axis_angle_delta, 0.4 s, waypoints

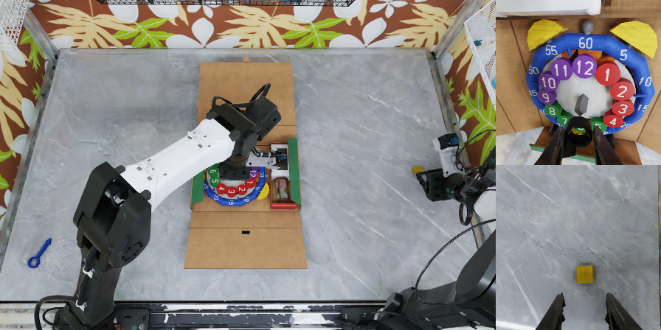R 332 -447 48, 61 10 -79, 17 -99 0, 42. L 345 27 77, 19 7 -98, -98 2 -18, 24. Camera -4 -2 854, 41 -1 -91, -1 -100 0

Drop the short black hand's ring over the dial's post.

right position: 0.0 0.0 0.0; rotation: -0.54 -0.84 0.04 0.1; gripper: 4.2
left position: 0.1 -0.4 -1.1; rotation: -0.72 -0.27 0.64 0.7; gripper: 0.0
